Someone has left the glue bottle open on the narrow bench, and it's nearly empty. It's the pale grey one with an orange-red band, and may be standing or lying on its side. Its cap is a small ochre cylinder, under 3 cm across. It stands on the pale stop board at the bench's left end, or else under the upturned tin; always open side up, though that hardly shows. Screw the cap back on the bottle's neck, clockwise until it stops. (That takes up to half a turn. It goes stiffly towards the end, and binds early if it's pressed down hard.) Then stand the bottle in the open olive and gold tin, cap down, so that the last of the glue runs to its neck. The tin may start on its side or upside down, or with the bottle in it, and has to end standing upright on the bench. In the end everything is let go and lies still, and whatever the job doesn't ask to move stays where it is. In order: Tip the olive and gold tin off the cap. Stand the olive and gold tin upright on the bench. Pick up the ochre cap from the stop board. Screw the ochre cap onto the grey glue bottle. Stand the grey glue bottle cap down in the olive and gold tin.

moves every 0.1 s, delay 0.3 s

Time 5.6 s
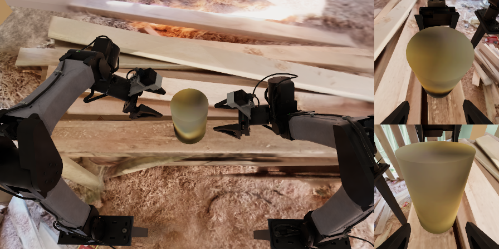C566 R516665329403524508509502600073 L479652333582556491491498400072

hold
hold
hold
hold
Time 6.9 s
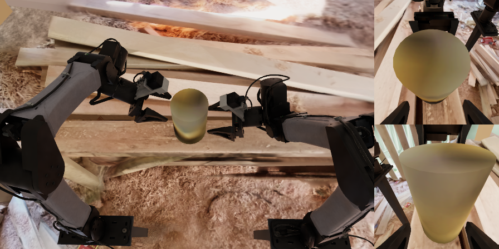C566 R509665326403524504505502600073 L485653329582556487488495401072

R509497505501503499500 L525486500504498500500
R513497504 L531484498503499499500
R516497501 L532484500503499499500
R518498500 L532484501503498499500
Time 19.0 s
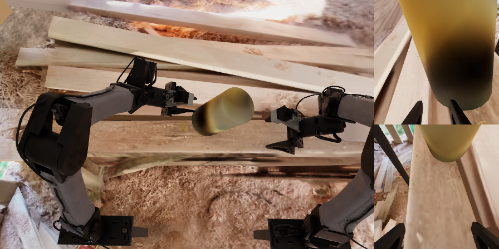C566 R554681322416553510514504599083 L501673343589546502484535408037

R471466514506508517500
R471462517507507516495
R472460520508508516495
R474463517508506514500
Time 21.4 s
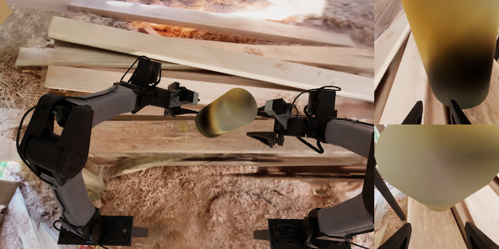C566 R541668326407528523525502597071 L503672342587549502486529405037

L501472500507503496500
L502472500507504496500
L502473500507503496500
L502473500507503496500
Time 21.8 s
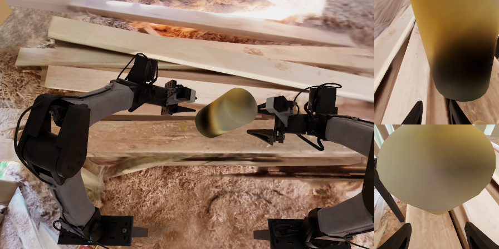C566 R541666327406526523524501597071 L501671343587550503486529405037

L503473500507503496500
L502476500506503496500
L502485500504502497500
L501496499
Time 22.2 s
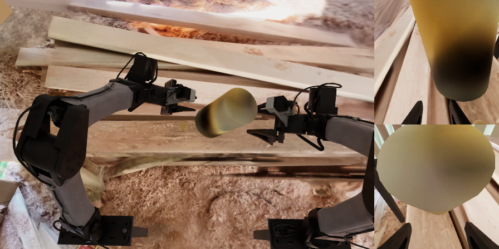C566 R541666327406526523524502597071 L501669343587549503486531406037

L500502498
L500503499
L500503499
L500503499
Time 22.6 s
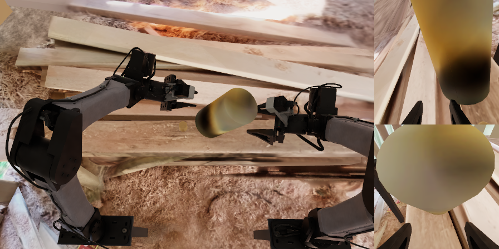C566 R541666327406526523524502597071 L502664344589546504485536408037

L500503499
L500503499
L500503499
L500503499
L500503499
L500503499
L504497496497501502500
L507491493494502503500
L514481489489503505500
L520470488487504507500
R498500501 L525466482484505508500
R495499501 L524470477479505510500
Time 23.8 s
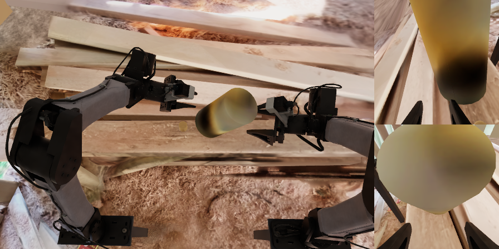C566 R541667327406526523524502597071 L502662343588548501484531406037

R492499502 L521480475476503512500
R489499503500502499500 L519488475474502514500
R486498504 L517500476475502514500
R487497507502503498500 L516506479478501513500
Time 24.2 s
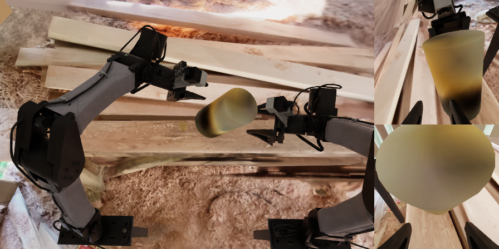C566 R541667327406526523525502597071 L510647341587549493477526406037

R490493510503504498500 L512514484482500511500
R492492511504504498500 L510517488487499509500
R499493509504504498500 L514518491490498507500
R504493507505502498500 L519515493493497506500
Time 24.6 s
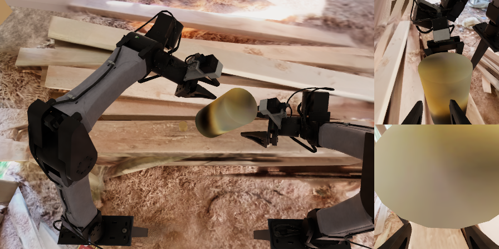C566 R536668326406526522524506597071 L517641335582553480472508404037

R510495505505501498500 L524515493495497505500
R513497503504499498500 L527515495496496504500
R518499503503498498500 L529515498497495504500
R518499502503496499500 L531517498497493504500
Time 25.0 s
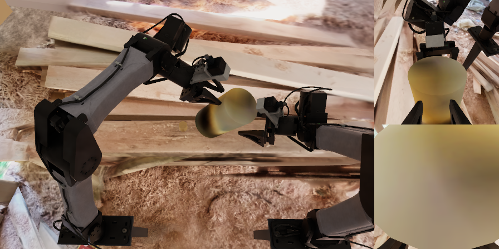C566 R535668326406526523525505597071 L521642331580555477472501404037

R519502499502494498500 L532518499498493503500
R519505495499494498500 L533521500498492503500
R521506493498494496500 L532520502499492503500
R522506490497494495500 L531520504499492503500
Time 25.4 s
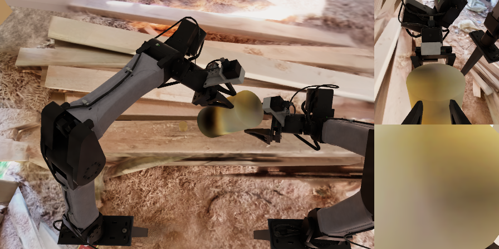C566 R540668328407527524525500597071 L528642329581555479474500403037

R521507490496494494500 L528522506499493503500
R519509489496494492500 L526525506498493503500
R517510489496494492500 L524524507499494503500
R515510490495495493500 L522522506499494502500
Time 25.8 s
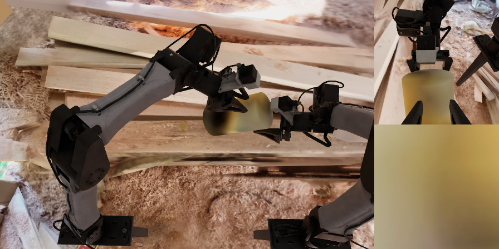C566 R547671329407531521521499598071 L536643327581555482478500402037

R511507492495496495500 L517519506500495502500
R506503493496497496500 L511513507500496502500
R503500494496498498500 L506510507500497502500
R503499495496498498500 L505510506500497502500
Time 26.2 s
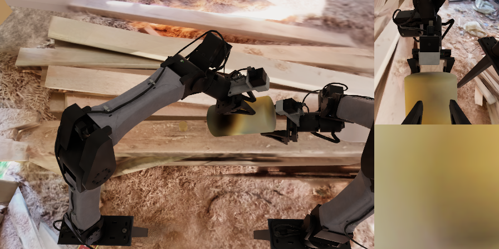C566 R553675328409538517517498598071 L542646327581556485482499402037

R502498496496499499500 L503508506500498502500
R502498496495499499500 L501507507500498502500
R502498497495500500500 L499505507500498502500
R502499497496500500500 L498503505
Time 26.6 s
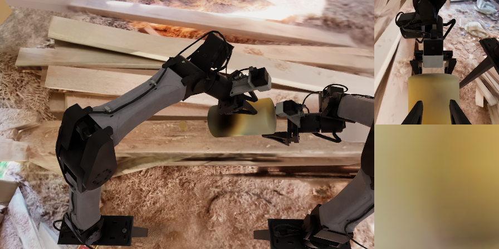C566 R553675327409539515516497599071 L542646327581556485483499402037

R501500497497500501500 L499503504
R500500498 L499503505
L500502505
L500502505
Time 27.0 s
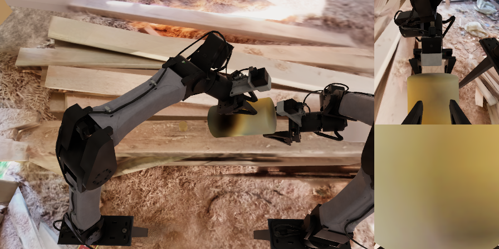C566 R554675327409540514515500599071 L542646327581556485483498402037

L500502506
L500501506
L500501506
L501501505
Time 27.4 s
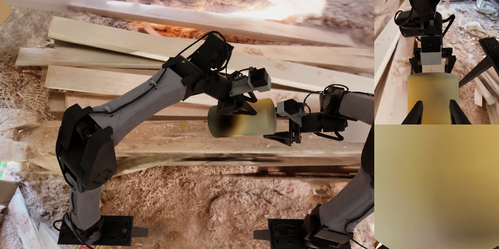C566 R554675326409540513515501599071 L542647326581557485483498402037

L501503504
L500505503
L500505502
L500504501
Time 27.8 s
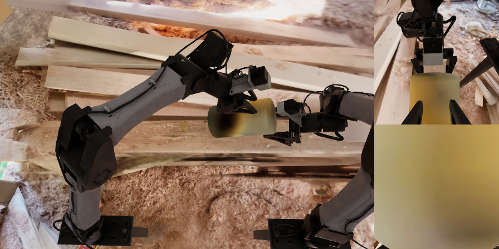C566 R554675326409540513515501599071 L542646327581557486484499401037

L501503501
hold
hold
hold
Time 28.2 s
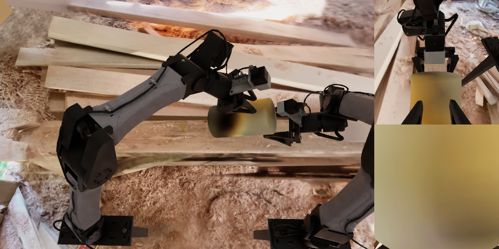C566 R554675326409540513515501599071 L542647328581557486484498401037

hold
R503501500500500498500
R507503500499500495500
R512507499499500493500
R517511498498500491500
R519515495497499491500 L499500500
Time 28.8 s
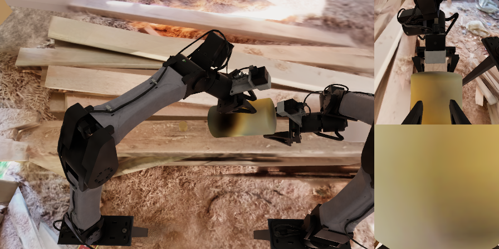C566 R554675326409540514515501599071 L542647328581558486484498401037

R518517494497499490500 L497500501501500500500
R516516493496499490500 L493501503504500499500
R515515492496499490500 L488502506506500499500
R514515493496499491500 L482503509509500499500
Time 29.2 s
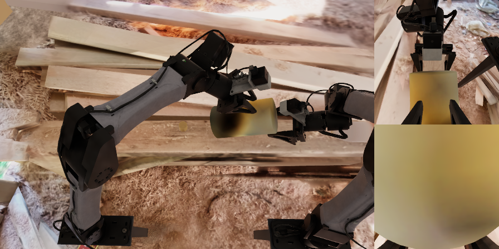C566 R558677327412545515516499599071 L542647328581558486484498401037

R513515493496499491500 L478502511512500498500
R510516493497499493500 L476495512515500496500
R507517494497499494500 L476488512518500494500
R506518495498499495500 L477482512520501493500
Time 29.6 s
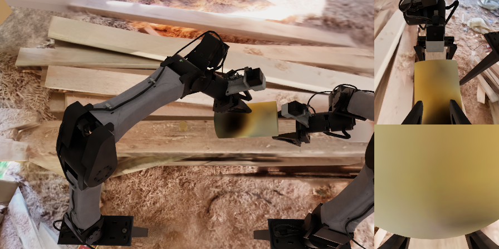C566 R563681327416553514516500599071 L537652331579560488485500401037

R505518496499499496500 L478482512521501493500
R505514497500499497510 L478484513520501494500
R504511498501500497510 L478487512520501495500
R506508498501500497517 L478487512519501495500
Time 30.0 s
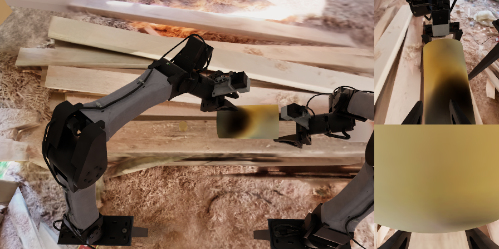C566 R564684326417555512515502599071 L530654334580560494485510402037

R507506498501500497512 L479487511519501495500
R511506496500500495506 L482486509518501495500
R515505495500499493500 L485485507516501495500
R518504494499499491500 L491485504513502495500
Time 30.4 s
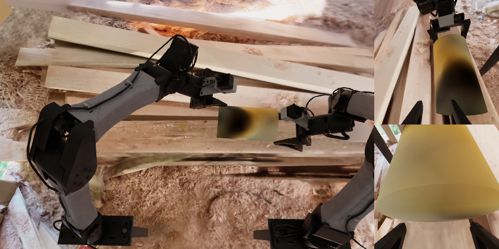C566 R565685326418556512515502599091 L522655339581558502485525404037

R518501494498499490500 L496484501510501496500
R516500492497499491500 L498485498507501496500
R513497491497498492500 L499485496506501497500
R511494491498498493500 L498486496505501497500
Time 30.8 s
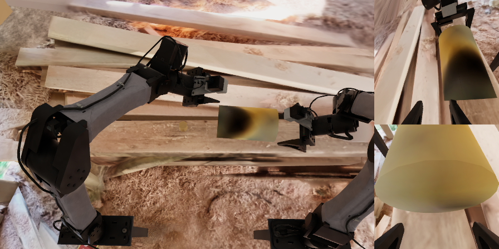C566 R569686326420559513516500599091 L519655342582556507485534407037

R511492492498499493500 L498486495505501497500
R510490492498499493500 L499487496504500497500
R510490493499499493500 L500491498503500498500
R508491494500499494500 L501497500
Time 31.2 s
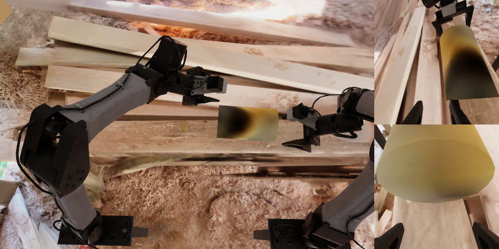C566 R571686326422562512516501599091 L519654342583556508485535408037

R506493494500499495500 L501502500
R504494494499499496500 L500503499
R504494495499499496500 L500504499
R504494495500499496500 L500503499
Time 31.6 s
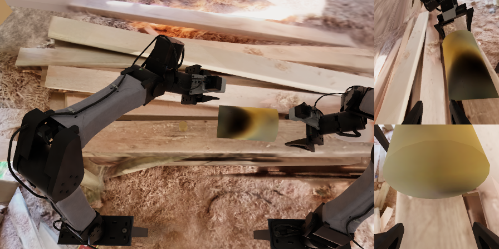C566 R573685325424564511516501599091 L519650341584553510486540409037

R503495496500499497500 L501503499
R502497497 L501502499
R501500498 L501502499
L500502500
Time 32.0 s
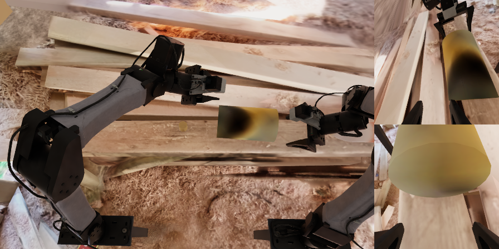C566 R574683324426566511515501599091 L518650341584553510486540409037

L500502500
L500502500
L500502499
L500502500
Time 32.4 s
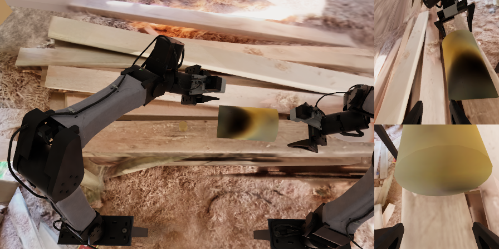C566 R574683324426567510515502599091 L518650341584553510486540409037

L500502500
L500502500
L497511501501499501500
L494519502502498501500
L491531503505496502500
L489534507508495501500
L493534510510495501500
L497531514511495500500
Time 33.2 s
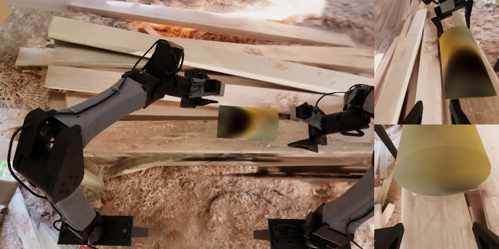C566 R574683324426567510515501599091 L517657340583555510486538409037

L507526516511496499500
L515528514509498499500
L514520511506498499500
L518514507504499499500
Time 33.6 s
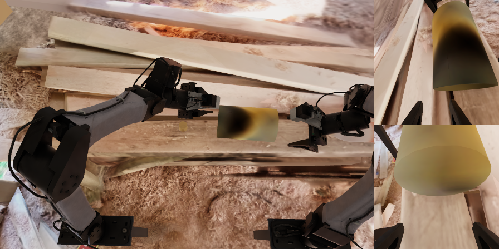C566 R574683324426567510515501599091 L514668340581556516489543410037

L520509505503499499500
L521509505
L520508506
L519501509
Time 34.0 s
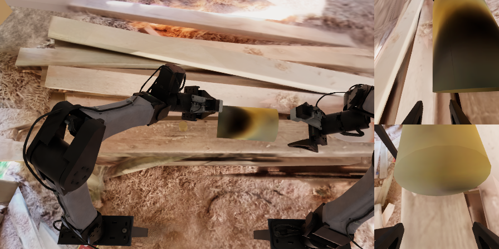C566 R574683324426567510515501599091 L518673342581555519489546412037

L519496511503498497500
L519495511503498497500
L516496510502499498500
L516497509
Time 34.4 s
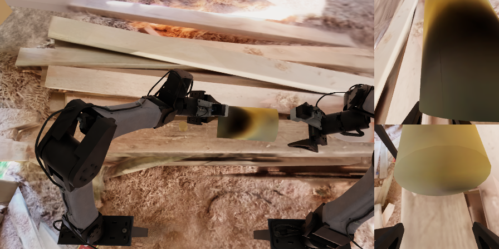C566 R574683324426567510515501599091 L521677341580557519488546412037

L516497509
L514498507
L512499506
L509499506
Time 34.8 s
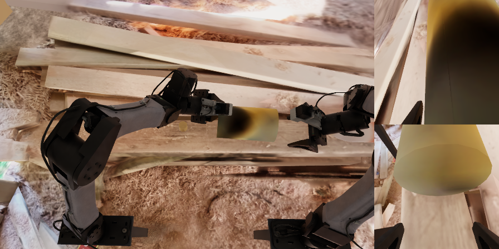C566 R574683324426567510515502599091 L524677342581556519489547412037

L508498507501498498463
L508498507501498498463
L508498506501498499486
L506500505500499499490
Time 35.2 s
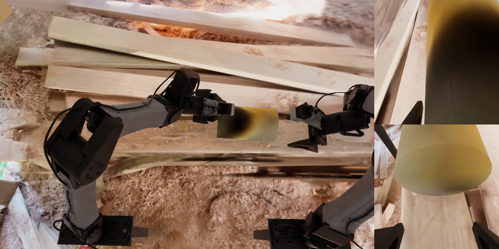C566 R574683324426567510515502599091 L525677342581556519488547412025

L505500503500499499490
L502500502500500500490
hold
hold
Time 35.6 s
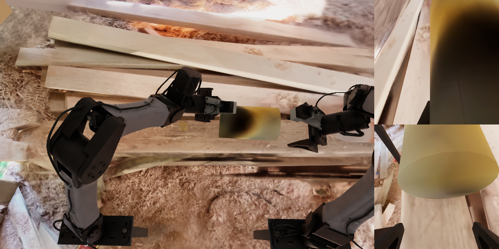C566 R574683324426567510515502599091 L527676343581555520490547412011

hold
hold
L500491499501500501490
L499483499
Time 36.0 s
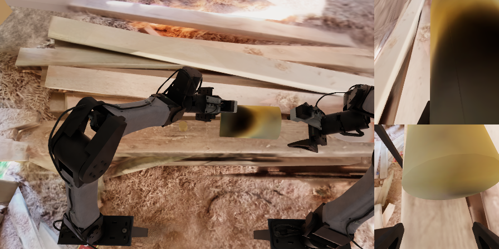C566 R574683324426567510515502599091 L527676344581555521491547412011

L497468499503499505490
L494455498505498509490
L492452498506498509490
L487444498509497511490
L483440498510497513490
L482442497510498513490
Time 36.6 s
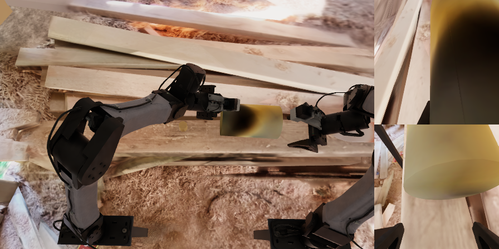C566 R574683324426567510515502599091 L527672344576561522488547412011

L476440495510498515490
L470442493510498517490
L470450493509499516490
L465451491509499518490
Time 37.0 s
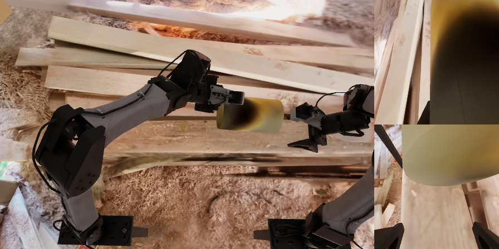C566 R574683324426567510515502599091 L525660345567568529484551416011

L461452490509500519490
L463457489508500517490
L459455489508501518490
L454456488508501520490
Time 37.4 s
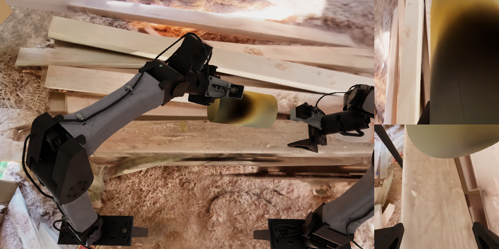C566 R574683324426567510515502599091 L518650345553577535476553419011

L459460489508502517490
R499491500 L453462488508502519490
R498481500500500499500 L448464487507502522490
R498480499 L455466489506502518490
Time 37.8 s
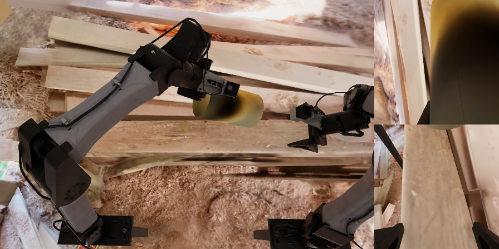C566 R574683324426567510515502599091 L510642345539583539466553422011

R490473497497500496500 L451467488507503519490
R482468496495500493500 L445472487506503522490
R484472496495500493500 L452475488505503518490
R475480495492501489487 L449473489506503519490
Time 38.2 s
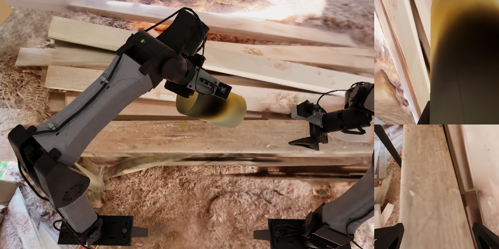C566 R574681325427567511515501599091 L501636343526587542455549425011

R469490492489504484487 L444474490506503521490
R474494492490504485493 L451476491505502518490
R472496495494507483489 L450478491505502519490
R474500498495511482489 L450481491505503519490
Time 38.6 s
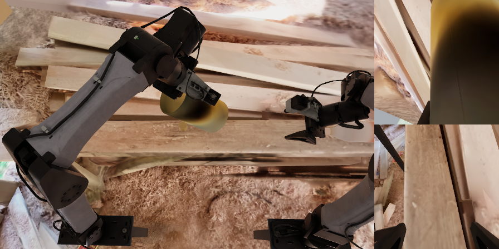C566 R566674326430572507514504599079 L492635341511590543443541429011

R473502500497512481494 L450482490504503519490
R468500504501513483491 L448488489503503520490
R469500508504517484491 L446497487502503522490
R470500511505518485494 L448502486500503523490
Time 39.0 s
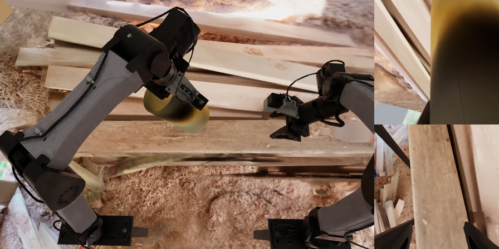C566 R556672323439579502516510598069 L485633342500589546436535432011

R468501516508519488495 L450505488500503523490
R468502521511521491500 L454505491501504523490
R467502524512522493500 L454507491502504523490
R465501526514522497500 L460507493503504520490
